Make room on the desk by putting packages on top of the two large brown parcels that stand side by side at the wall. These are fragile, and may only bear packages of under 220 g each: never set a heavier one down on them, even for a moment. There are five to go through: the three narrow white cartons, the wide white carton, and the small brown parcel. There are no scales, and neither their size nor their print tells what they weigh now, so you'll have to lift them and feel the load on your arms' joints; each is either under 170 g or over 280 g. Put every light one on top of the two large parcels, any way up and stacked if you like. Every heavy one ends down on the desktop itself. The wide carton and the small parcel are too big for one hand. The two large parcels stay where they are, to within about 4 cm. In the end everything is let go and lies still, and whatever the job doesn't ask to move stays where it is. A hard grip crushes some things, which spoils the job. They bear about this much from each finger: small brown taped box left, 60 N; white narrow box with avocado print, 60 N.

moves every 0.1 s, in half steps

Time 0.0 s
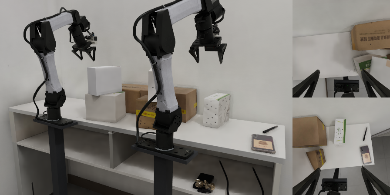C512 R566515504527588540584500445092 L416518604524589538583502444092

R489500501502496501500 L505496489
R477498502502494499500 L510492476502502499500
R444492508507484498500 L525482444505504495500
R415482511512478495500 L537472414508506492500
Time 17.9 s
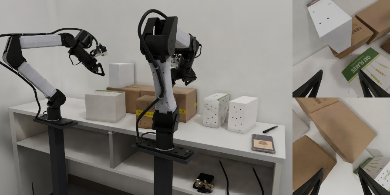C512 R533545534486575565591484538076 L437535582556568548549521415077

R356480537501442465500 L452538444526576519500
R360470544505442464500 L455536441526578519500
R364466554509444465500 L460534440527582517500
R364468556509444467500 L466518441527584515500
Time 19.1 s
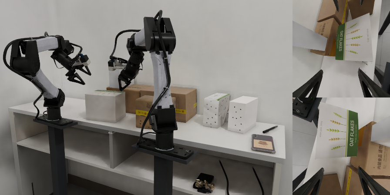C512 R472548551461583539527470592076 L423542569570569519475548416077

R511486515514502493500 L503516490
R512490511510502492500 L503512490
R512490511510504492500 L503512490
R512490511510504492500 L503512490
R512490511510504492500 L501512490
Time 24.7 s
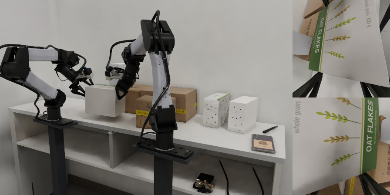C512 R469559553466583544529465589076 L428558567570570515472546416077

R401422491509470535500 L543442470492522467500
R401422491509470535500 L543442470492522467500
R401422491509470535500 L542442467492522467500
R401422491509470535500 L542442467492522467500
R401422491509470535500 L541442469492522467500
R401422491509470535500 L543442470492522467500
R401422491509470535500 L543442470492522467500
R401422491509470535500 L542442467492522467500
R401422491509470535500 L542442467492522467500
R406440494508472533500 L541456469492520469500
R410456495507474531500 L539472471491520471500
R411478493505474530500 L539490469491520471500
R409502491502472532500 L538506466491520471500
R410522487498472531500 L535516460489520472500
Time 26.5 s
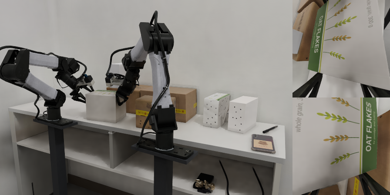C512 R469566553467582546529462588076 L428567568570569517473548417077

R413496484495474528500 L533482461486520476500
R414496482495474528500 L533482461486520476500
R414496482495474528500 L533482461486520476500
R414496482495474528500 L533482461486520476500
R414496482495474528500 L533482461486520476500
R414496482495474528500 L533482461486520476500
R414496482495474528500 L533482461486520476500
R443500487495482519500 L519486474490514483500
R473502491493490511500 L505488487492508492500
R494504492494494507500 L495490495495504495500
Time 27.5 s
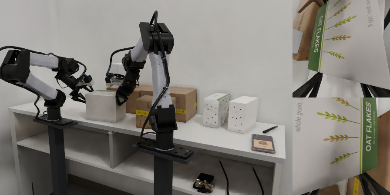C512 R469566553466582546529462588076 L427567567570569517473548416077

R514506495495498503500 L488490505498502499500
R514502493 L490482508
R511496490495498503500 L491474512
R510470484 L490444508507502496500
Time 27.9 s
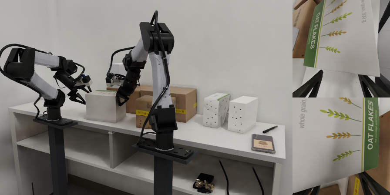C512 R470567553466583545528463589076 L425568566570571514473544414077

R512446478 L485422502507502496500
R525420474500504508500 L502392494511502497500
R538400475505508514500 L518376486515504498500
R572402469505514522494 L555388471514500502500
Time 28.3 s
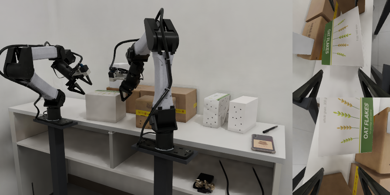C512 R476557545466584543530466589075 L427551562572569512467549419077

R597418461504518526494 L582410461509490506500
R621446447499520529489 L604444459500472508500
R625474431492518529489 L612468475497450512500
R626484429492514531489 L625482489500440515500
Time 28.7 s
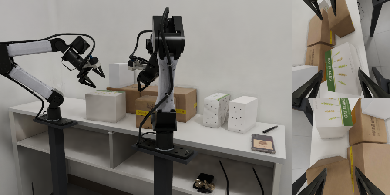C512 R499547536465579549549471582060 L446543547570572504454549426077

R621482430495512534489 L636480494508442510500
R617480431499510535489 L643464490514450502500
R613478432502508533489 L648454480516458496500
R599484443507504531489 L642460477515466491500
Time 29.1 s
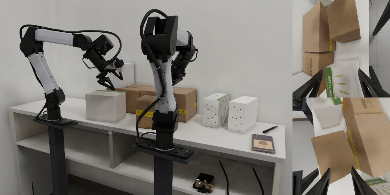C512 R521546523461578549564485575045 L467544540560579516458547422077

R593482462514502526489 L637466476513472489500
R565496490516496519489 L604484488511478490500
R542508505517494513489 L584498495509482490500
R517512513514494508489 L550502507506486491500
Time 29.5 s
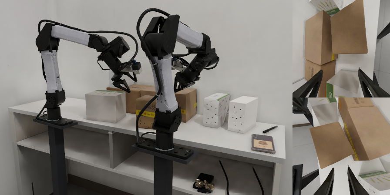C512 R533547517456573553569489572028 L485545535558578523464550422077

R503516511508496508489 L533498509506490491500
R497514510504498509489 L520488509504492491500
R497510505499500510490 L516486510506492491500
R498506506499500510492 L512488511506492493500
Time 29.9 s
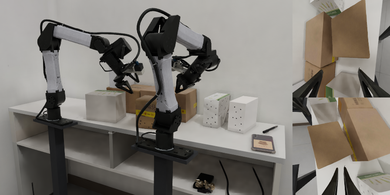C512 R534549518456571555567486573009 L488546535559577524465551421077

R498506506499500510500 L512490511506492493500
R498506506499500510500 L512490511505492495500
R498506506499502510500 L510492511505492495500
R499506504499502512500 L510492511505492495500
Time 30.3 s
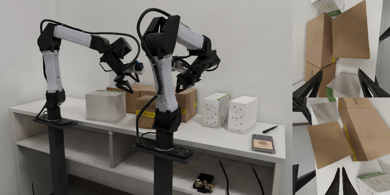C512 R534549518456571555567486573004 L488546535560577524466551421077

R499506504499502512500 L510492511505492495500
R497504503499500512500 L510492511505492495500
R497506503499500512500 L510492511505492495500
R497506505499500512500 L508492508505494497500
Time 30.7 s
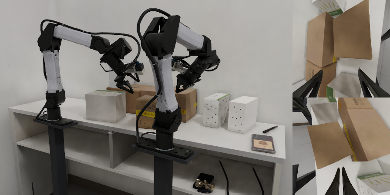C512 R534549518456571555567485573004 L488546536560576526467553421077

R497506503499500512500 L507492506503496497500
R497506503497502512500 L506490502
R497506503497502512500 L504488499
R497506503497502512500 L504490499
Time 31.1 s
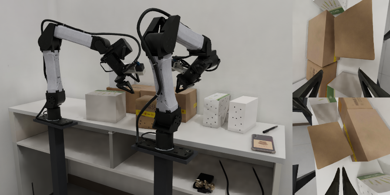C512 R534549518456571555567485573004 L489547536559576528468554422077

R499506504497502512500 L504490499
R499506504497502512500 L504490499
R497504503497500510500 L504490499
R497502503500502508500 L504490499
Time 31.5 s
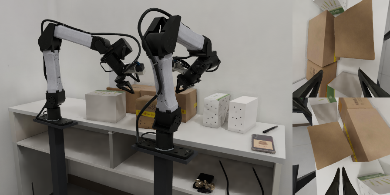C512 R534549518455570555567487573004 L489546536560575528469554422077

R499502504500502508500 L504490499
R498502501498502508500 L504490499
R499502502500502508500 L504490499
R499502502500502508500 L502492499
R499502502498502508500 L502494499
R499502502498502508500
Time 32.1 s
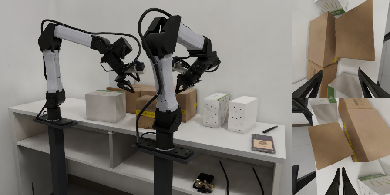C512 R534549518454570555567487573004 L489545536560575528469554422077

R499502502498502508500
R499502502498502508500
R499502502498502506500
R499502502498502506500
R499502502498502506500
R499502502498502506500
R501510502499502510500 L500510500502498501500
R501518502499502512500 L500522500
R503538503499502512500 L502548501
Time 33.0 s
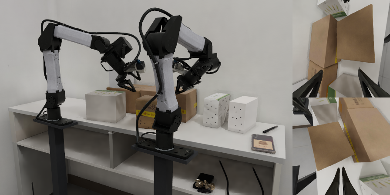C512 R534550518453570554568489573004 L490544536562573528471555421077

R505552503500502508500 L498578501502498507500
R502566501500500506500 L489614503502498515500
R498574499 L485628502502500515500
R488568499 L487620501503500513500
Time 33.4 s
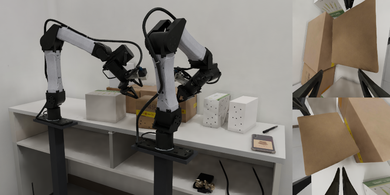C512 R535562519452569555568489573004 L494552535565570528474555421076

R500500500500500500500 L500500500500500500500
R500500500 L500500500500500500500
R507494506
R507498506 L507496496
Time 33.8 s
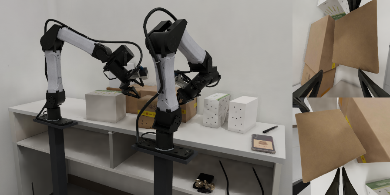C512 R534564519452569555568489573004 L495552535566569529476556421076

R503498503 L501504498
R503498503 L501504498
R504500501 L494502498499502504500
R506502502 L488502499498502506500
R506508500 L477508500499504510500
R508514500 L471514501498504514500
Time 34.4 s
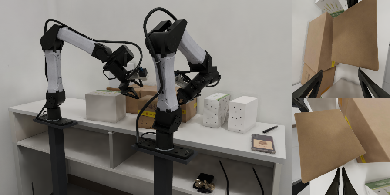C512 R534564519453569555568489573004 L493552536564571529474556421076

R509520498 L471528501499504512500
R511522497 L476542498497504510500
R509520496 L482562497498504508500
R507514496 L485580496498504508500
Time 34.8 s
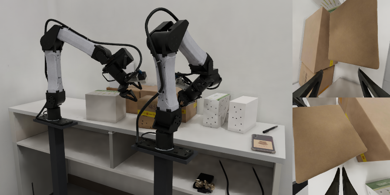C512 R535566519453569555568489573004 L492556536563572529474556421076

R505510497 L489582495497504510500
R504508499 L489586493498504514500
R504508499 L487572493498504514500
R504506499 L485558494499504512500
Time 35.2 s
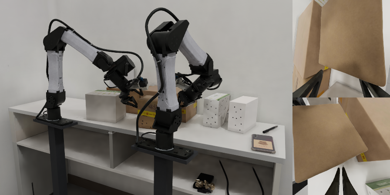C512 R536567518453569555568488573004 L493563536563572529473556421076

R504506499 L483544495499504510500
R504506499 L483538495497504510500
R504506499 L480536497499504510500
R504506499 L480536497499504510500
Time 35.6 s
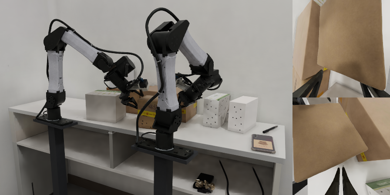C512 R536567518453569555568489573004 L494564535563572529473556421076

R502504501 L480536497499504510500
L480536497499504512500
L482536497499502512500
L485530496497502510500
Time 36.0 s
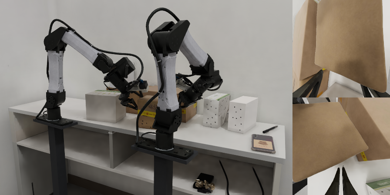C512 R536567518453569555568489573004 L493566535562573529472555421076

L486524498498502508500
L486522498498502508500
L486522498498502508500
L486522498498502508500
L486522498498502508500
L486522498498502508500
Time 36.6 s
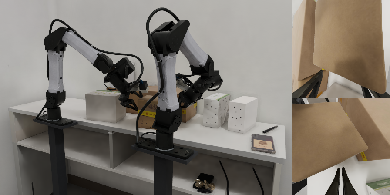C512 R536567518452569555568489573004 L493566535562573529472555421076

L488520499498502506500
L492514500
L496508501
hold
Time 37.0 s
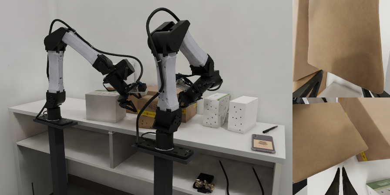C512 R536567518452569555568489573004 L491568535560575528470554421076

hold
hold
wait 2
R494504498499498498500 L508496502502498499500
R488508499497498497500 L514494504
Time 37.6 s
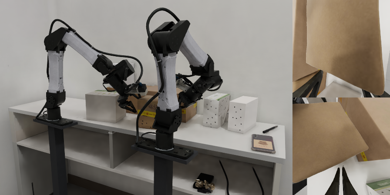C512 R536568518452569555568489573004 L491569535560575528469553421076

R481508501 L525494498
R476506504 L535488493
R469498507498498499500 L543476484501500490500
R466492506501498502500 L546466481497502487500
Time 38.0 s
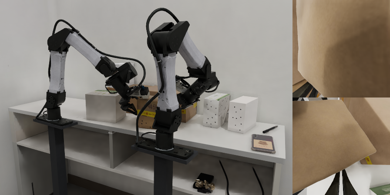C512 R533570519452569554567489573004 L493572535558576529468553422076

R461484506504496509500 L547456471492504483500
R451476506508492519500 L552446460489508479500
R443472506509488521500 L556438452486510476500
R436468508512486526500 L560432445484512475500
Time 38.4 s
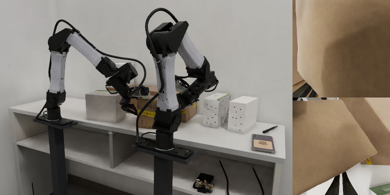C512 R533570519453569555568489573004 L493572535558576529469554422076

R439452513514486524500 L561420448484512473500
R441438520519486523500 L561406450485512471500
R445418521519486522500 L559388449483512469500
R448400524521486522500 L559370449483512469500
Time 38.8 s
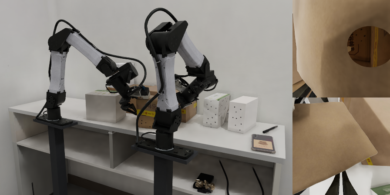C512 R532567519451569554568491573004 L493572535556577530468553421076

R452390527524486519500 L561356450484512467500
R454388527525486517500 L559348449484514465500
R450400524524486519500 L557362449484516465500
R448414524524486519500 L555374448484516467500
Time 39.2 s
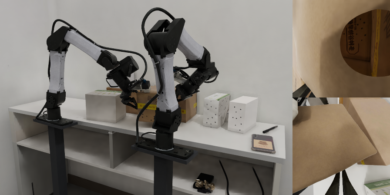C512 R533560519452569554568490573004 L494565535556577531470554421076

R447430521524486521500 L553388446484518467500
R447436521522486520500 L553394446484518467500
R447438521522486520500 L551398445484518467500
R447438521522486520500 L551398445484518467500
R447438519522486520500 L551398445483518469500
R447438521522486520500 L551398445483518469500
